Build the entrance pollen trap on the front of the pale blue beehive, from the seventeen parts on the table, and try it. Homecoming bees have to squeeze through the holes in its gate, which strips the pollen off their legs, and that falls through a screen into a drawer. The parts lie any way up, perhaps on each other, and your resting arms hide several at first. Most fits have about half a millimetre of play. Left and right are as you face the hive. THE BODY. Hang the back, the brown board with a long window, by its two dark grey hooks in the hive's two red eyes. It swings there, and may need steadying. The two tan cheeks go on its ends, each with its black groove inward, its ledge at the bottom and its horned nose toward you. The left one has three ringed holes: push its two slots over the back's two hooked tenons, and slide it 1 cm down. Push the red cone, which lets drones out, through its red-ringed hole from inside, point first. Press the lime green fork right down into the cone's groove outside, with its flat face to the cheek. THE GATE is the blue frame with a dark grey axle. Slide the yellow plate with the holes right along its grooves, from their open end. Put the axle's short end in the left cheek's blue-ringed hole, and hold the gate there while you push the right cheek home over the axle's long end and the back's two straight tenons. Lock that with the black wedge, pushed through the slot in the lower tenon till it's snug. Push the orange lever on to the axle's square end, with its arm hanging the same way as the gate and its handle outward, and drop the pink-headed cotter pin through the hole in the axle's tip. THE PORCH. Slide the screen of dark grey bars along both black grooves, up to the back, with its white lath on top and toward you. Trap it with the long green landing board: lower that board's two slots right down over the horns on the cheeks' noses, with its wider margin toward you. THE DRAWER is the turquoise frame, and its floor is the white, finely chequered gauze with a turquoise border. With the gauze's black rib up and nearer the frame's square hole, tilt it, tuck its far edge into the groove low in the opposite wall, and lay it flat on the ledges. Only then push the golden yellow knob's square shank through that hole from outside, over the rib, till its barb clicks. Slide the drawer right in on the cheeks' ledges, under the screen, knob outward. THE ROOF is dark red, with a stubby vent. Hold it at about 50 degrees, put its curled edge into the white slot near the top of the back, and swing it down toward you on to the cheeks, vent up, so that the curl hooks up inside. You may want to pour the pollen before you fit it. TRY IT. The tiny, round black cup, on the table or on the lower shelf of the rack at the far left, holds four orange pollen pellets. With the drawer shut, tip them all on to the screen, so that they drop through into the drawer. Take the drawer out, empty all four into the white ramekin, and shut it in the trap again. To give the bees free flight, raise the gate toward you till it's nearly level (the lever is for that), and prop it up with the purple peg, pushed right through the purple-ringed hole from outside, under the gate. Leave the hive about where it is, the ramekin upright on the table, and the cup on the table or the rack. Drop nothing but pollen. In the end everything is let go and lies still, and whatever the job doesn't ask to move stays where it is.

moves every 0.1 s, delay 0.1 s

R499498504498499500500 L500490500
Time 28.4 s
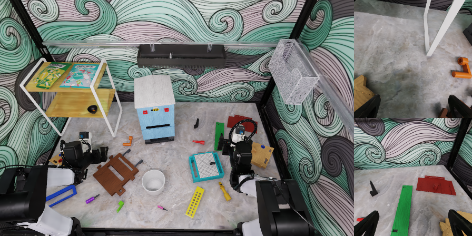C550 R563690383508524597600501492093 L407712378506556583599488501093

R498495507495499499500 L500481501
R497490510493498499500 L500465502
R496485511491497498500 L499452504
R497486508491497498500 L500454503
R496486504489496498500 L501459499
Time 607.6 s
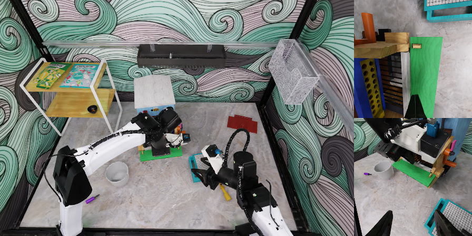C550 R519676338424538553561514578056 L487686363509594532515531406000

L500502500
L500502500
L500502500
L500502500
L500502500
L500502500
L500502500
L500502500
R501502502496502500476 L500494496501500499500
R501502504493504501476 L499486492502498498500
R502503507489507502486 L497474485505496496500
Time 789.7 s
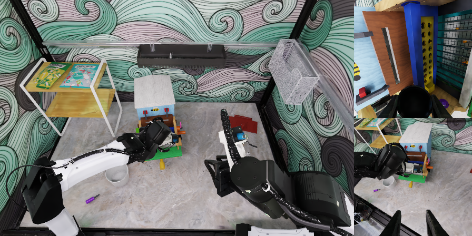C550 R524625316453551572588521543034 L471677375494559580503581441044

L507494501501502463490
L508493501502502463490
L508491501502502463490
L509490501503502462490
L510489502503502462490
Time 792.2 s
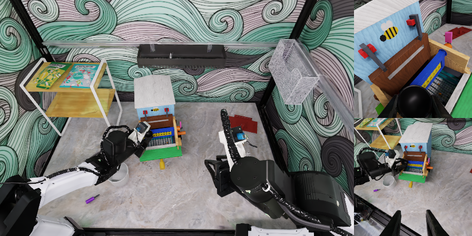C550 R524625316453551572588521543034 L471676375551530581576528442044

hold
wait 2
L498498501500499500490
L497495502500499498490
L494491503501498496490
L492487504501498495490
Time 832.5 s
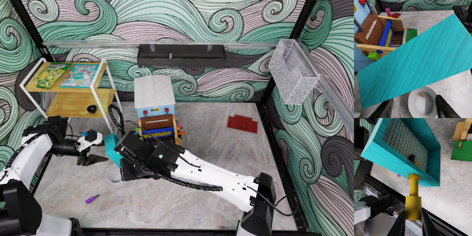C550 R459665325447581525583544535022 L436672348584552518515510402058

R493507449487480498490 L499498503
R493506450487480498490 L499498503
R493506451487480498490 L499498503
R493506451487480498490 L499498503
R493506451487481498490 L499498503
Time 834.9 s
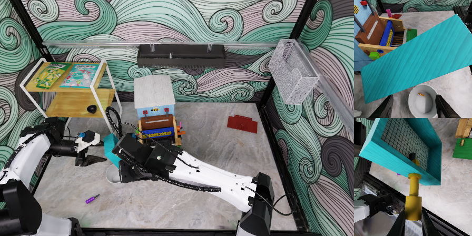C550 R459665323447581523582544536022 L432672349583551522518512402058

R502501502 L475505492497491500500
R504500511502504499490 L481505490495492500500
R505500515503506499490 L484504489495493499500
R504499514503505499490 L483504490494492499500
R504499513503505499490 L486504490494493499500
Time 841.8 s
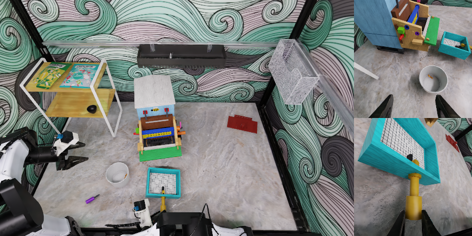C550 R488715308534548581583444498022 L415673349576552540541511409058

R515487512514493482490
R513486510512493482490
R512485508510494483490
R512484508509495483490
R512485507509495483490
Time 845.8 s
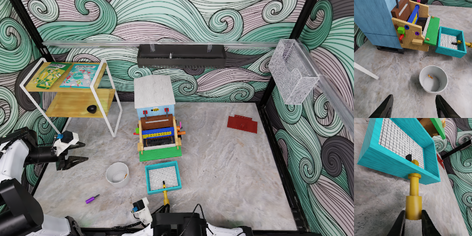C550 R491713313536533587569427500022 L415673349576552540541511409058

R506485503501499493490
R506487503501499493490
R506489502501499492490
R506490502501499492490
R506491501501499493490
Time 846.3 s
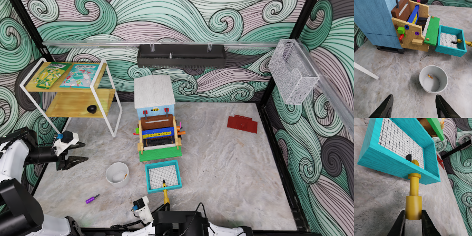C550 R491712314535534587569428500022 L415673349576552540541511409058

R506491501501499493490
R506491501501499493490
R505492500501500494490
R505492500501500494490
R506492500501500494490
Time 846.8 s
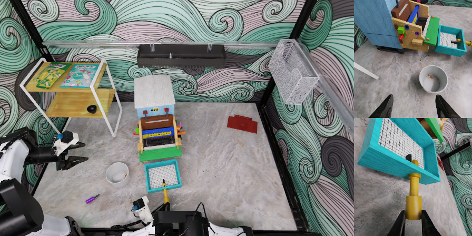C550 R492711314535533588568427500022 L415673349576552540541511409058

R506492500501500494490
R506493500501500494490
R506493500501500494490
R506493500500500494490
R506493500500500494490
R506493500500500494490
R506493500500500494490
R506493500500500494490
R505493500501501494490
R504493500501502495490
R504493501502503496490
R503493501502504495490
R505493501501503494490
R508494501501503491490
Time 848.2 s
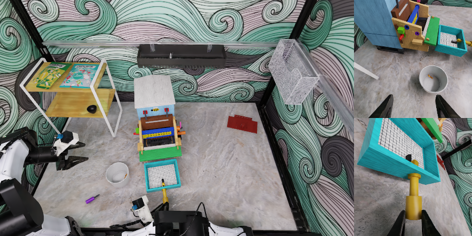C550 R490711314534534588573431499022 L415673349576552540541511409058

R511495501501503489490
R511495501501503489490
R511495501500502488490
R512495501500502487490
R512495500500502487490
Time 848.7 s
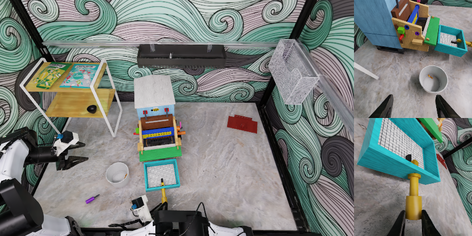C550 R489711314534534588573432497022 L415673349576552540541511409058

R512493500500501488490
R511490500500501489490
R511488500500501489490
R511488499500501489490
R511488500500501489490
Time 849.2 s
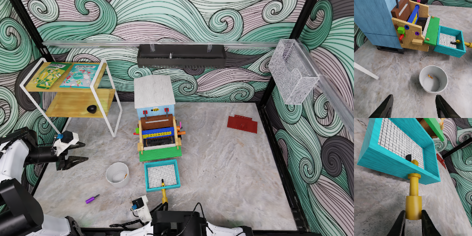C550 R490712315535533587573431497022 L415673349576552540541511409058

R511488500500501489490
R510488500500500489490
R510487500500500489490
R510487500501500489490
R510487500501500489490
R510486501500500489490
R509485502499500489490
R509483504498500489490
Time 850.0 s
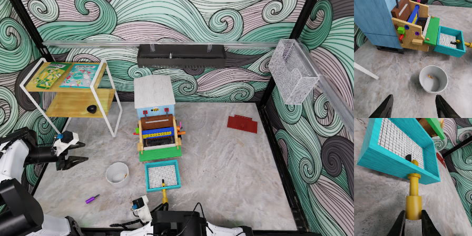C550 R490713314536534587572431497022 L415673349576552540541511409058

R508480505497500489490
R507478506497500490490
R506476505497500492490
R504474505496499493490
R503472504496499494490
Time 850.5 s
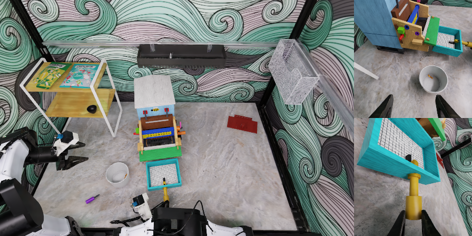C550 R491712317538535586568427499022 L415673349576552540541511409058

R503474504496499495490
R503476503497499495490
R504480502498499495490
R504482501499499496490
R504483500499499497490
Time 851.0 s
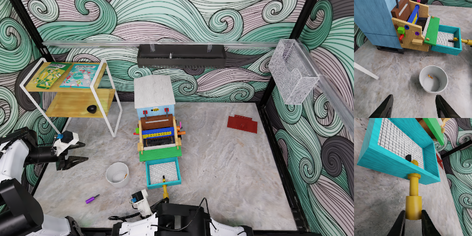C550 R491709318539537585567426502022 L415673349576552540541511409058

R504483500
R504483500
R504483500
R504485500
R505489500500500496490
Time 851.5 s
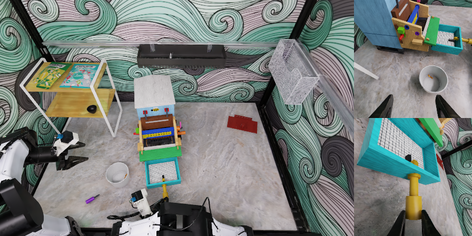C550 R490707318537538585569427503022 L415673349576552540541511409058

R505493500500500494490
R505495500500500494490
R505495500500500494490
R505495500500500494490
R505495500500500494490
R505495500500500494490
R505495500500500494490
R506495500500500494490
R506495500500501494490
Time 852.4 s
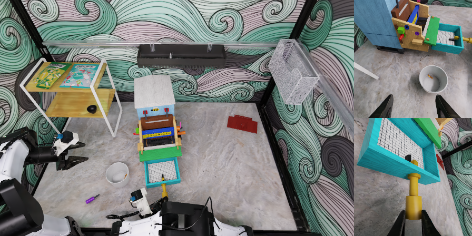C550 R490706318537539585569428503022 L415673349576552540541511409058

R507495500500501494490
R507495501501501494490
R508496502501501494490
R508496503501501494490
R508496503501501494490
R508497502501500494490
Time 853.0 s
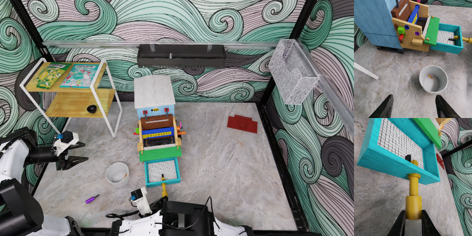C550 R490706318537539584570428502021 L415673349576552540541511409058

R507497501501500494490
R507496501501500494490
R507497501501500494490
R507497501501500494490
R507497501501500494490
R507497501501500494490
R507496501501499494490
R506496501501499494490
R505495501501499494490
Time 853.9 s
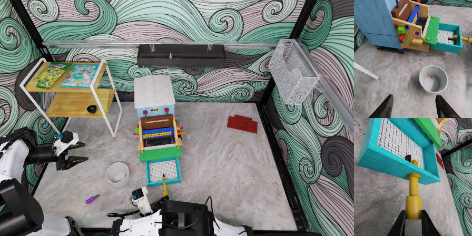C550 R491706318538538584569427502021 L415673349576552540541511409058

R503495500501499495490
R503494500501499495490
R503493500501499495490
R503493500501499496490
R503493500501499496490
R503493501501499496490
R503492501501499496490
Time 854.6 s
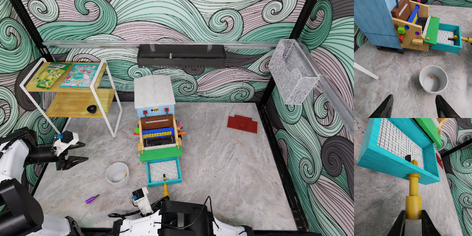C550 R491707319538538584568427501021 L415673349576552540541511409058

R503492502501500496490
R504492502500500496490
R504492503500500496490
R504493504500501496490
R504493505499501496490
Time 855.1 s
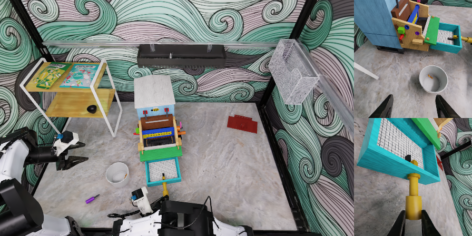C550 R490706319538537585569427501021 L415673349576552540541511409058

R504493505499501496490
R503493505499500496490
R502494505499500496490
R502494506499500496490
R501494507499500497490
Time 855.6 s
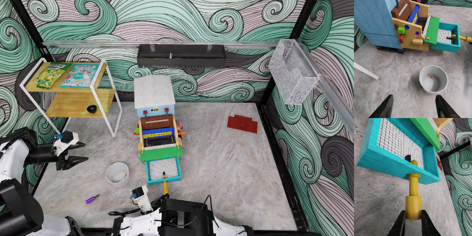C550 R491706321538536585568426501021 L415673349576552540541511409058

R501494507499500497490
R501495506
R500495504
R501495504
R501495504
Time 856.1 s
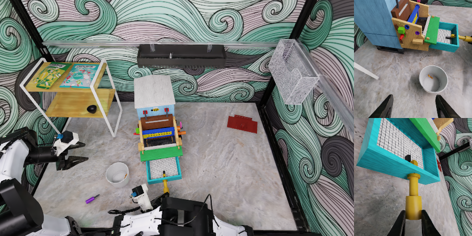C550 R491706322539536585567426501021 L415673349576552540541511409058

R501496504
R501496504
R501496503
R501496503
R501496503
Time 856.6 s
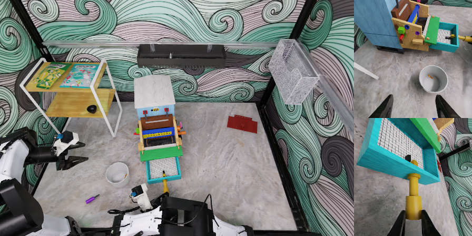C550 R491705322539536585566425502021 L415673349576552540541511409058

R502496503
R502497502
R502497502
R502497502
R502497502
R502497502
R502497502
R502497502
R502497503
R502496504
R501496507500500499490
R501495509
R501495512499500499490
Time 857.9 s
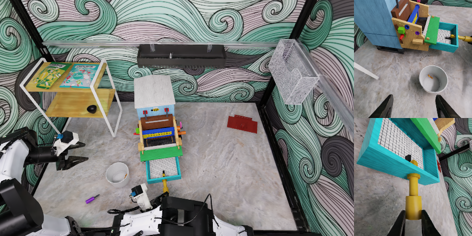C550 R491705322539537584564423503021 L415673349576552540541511409058

R500495514
R499494517499500501490
R499495519499500501490
R498495522
R497496525501500502490
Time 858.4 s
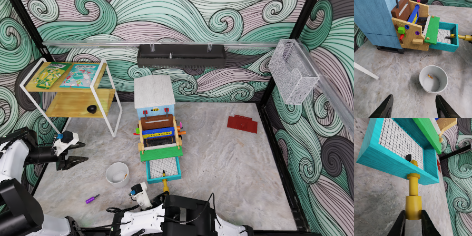C550 R491704322540540582562422507021 L415673349576552540541511409058

R496497525502500503490
R496497527503500503490
R491497523503498505490
R490498522504498506490
R489498523505498506490
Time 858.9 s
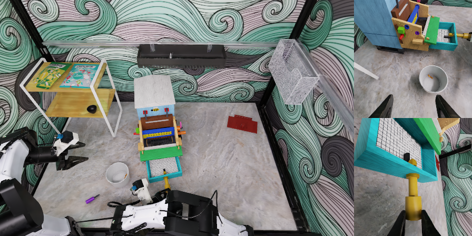C550 R492703324543542580560420510021 L415673349576552540541511409058

R489499524505498507490
R489500523506498507490
R489500523506498507490
R488501522507498507490
R488501522507498508490
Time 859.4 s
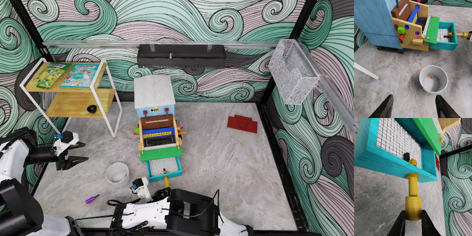C550 R493702325543543579559420511021 L415673349576552540541511409058

R488501522507498508490
R488502522507498508490
R488502522507498508490
R488502522507498508490
R488502522507498508490
R488502522507498508490
R488502522507498508490
R488502522507498508490
R488502522507498508490
R500500500500500500490
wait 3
R500500501
R499501501501501500490
R498503500502501501490
R497505499503502501490
R497506499504503502490
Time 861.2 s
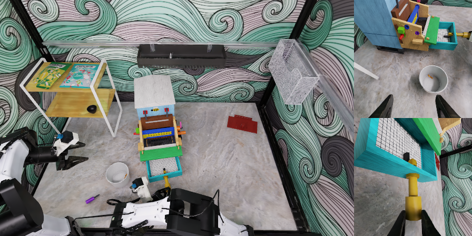C550 R492702325544544579559420511021 L415673349576552540541511409058

R496508498505503502490
R496509497506503502490
R496509496506503501490
R497509495505502500490
R498508493504502499490
